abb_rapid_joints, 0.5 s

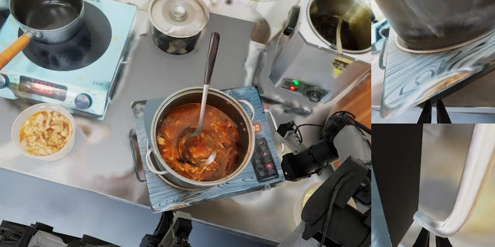R joints -21 119 83 -67 -10 -53, 313 -313 29, -17 26 -95, 49 -82 -31, 10. L joints -95 123 59 -56 -66 -107, 137 -35 36, 93 12 -34, 3 -96 -26, 8. Camera 11 6 872, 41 -4 -91, 21 -97 13
T_ROB_R: MoveAbsJ [-21.2,119.2,82.8,-67.4,-9.9,-53.1], vmax, fine, tool0;
T_ROB_R: g_MoveTo 9.6;
T_ROB_L: MoveAbsJ [-95.3,123.1,58.9,-56.4,-66.2,-107.2], vmax, fine, tool0;
T_ROB_L: g_MoveTo 8.4;

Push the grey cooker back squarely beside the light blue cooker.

T_ROB_R: MoveAbsJ [-19.5,115.9,80.5,-62.9,-8.6,-52.3], vmax, fine, tool0;
T_ROB_R: g_MoveTo 10.1;
T_ROB_L: MoveAbsJ [-93.7,119.1,53.5,-45.7,-66.9,-103.0], vmax, fine, tool0;
T_ROB_L: g_MoveTo 9.1;
